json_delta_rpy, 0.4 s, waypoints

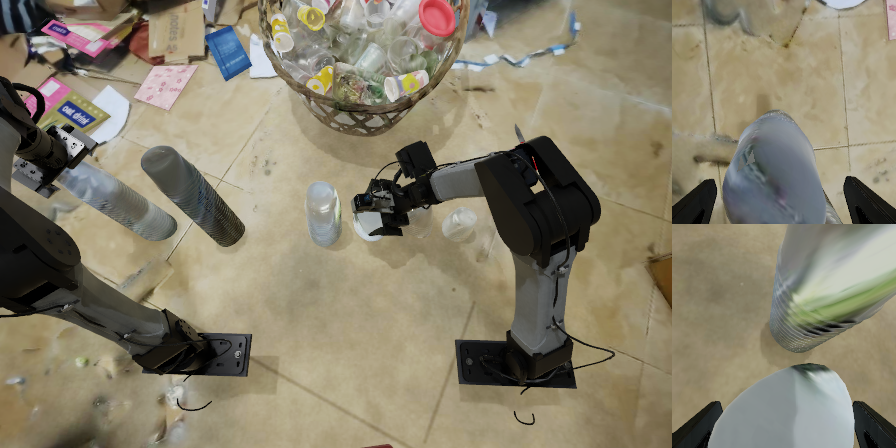R 331 -40 149, -2 67 -74, 97 19 15, 92. L 349 587 339, 23 34 -91, 87 -49 4, 92. Camera -10 -7 920, 38 6 -92, 3 -100 -5

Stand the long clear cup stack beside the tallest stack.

{"right": {"position": {"x": -0.9, "y": -26.5, "z": 56.4}, "rotation": {"roll": -0.6, "pitch": 0.2, "yaw": -1.3}}, "left": {"position": {"x": -0.7, "y": 7.0, "z": -27.4}, "rotation": {"roll": -0.1, "pitch": 0.9, "yaw": -0.8}}}
